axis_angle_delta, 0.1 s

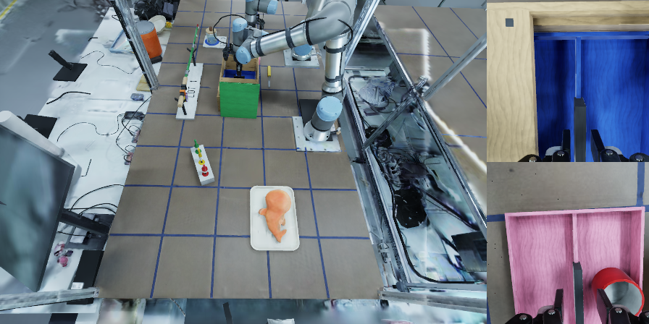R 399 -345 94, 0 0 -100, 4 100 0, 32. L 461 7 113, 0 0 -100, -3 -100 0, 22. Camera 455 1131 1014, -2 -48 -87, -100 -1 3

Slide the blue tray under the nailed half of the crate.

right rotation: -0.71 0.30 0.64 0.1; gripper: 3.2
left position: 0.0 -0.2 1.4; gripper: 2.2
